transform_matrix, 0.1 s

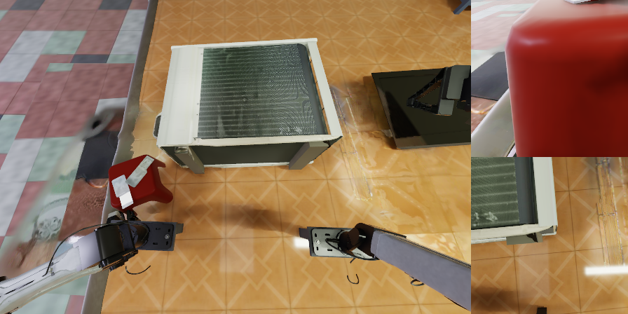R 271 -357 636, 45 0 -90, -3 -100 -1, 92. L 76 515 136, 88 45 -18, 43 -89 -11, 32. Camera 62 9 890, 34 3 -94, 3 -100 -2
right matrix: 0.895 -0.027 0.445 0.271 -0.030 -1.000 0.000 -0.357 0.445 -0.013 -0.895 0.636; gripper: 0.092
left matrix: 0.213 0.434 0.875 0.076 -0.022 -0.894 0.448 0.515 0.977 -0.115 -0.180 0.136; gripper: 0.032

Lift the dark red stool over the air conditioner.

right matrix: 0.895 -0.027 0.446 0.271 -0.030 -1.000 0.000 -0.357 0.445 -0.013 -0.895 0.636
left matrix: 0.128 0.458 0.880 0.077 -0.017 -0.886 0.464 0.519 0.992 -0.075 -0.106 0.158; gripper: 0.000
